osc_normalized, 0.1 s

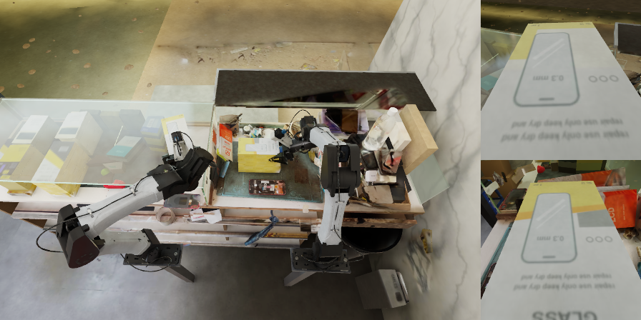R 408 -132 108, 0 89 -46, 100 0 -2, 78. L 297 198 255, 86 33 -38, 35 -94 -1, 80. Camera -178 -28 940, 54 2 -84, 3 -100 -1

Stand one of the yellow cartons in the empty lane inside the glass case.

[0.005, 0.007, 0.078, 0.015, -0.005, -0.007, 0.18, 0.003, 0.014, 0.069, 0.003, -0.017, 0.003, 0.16]
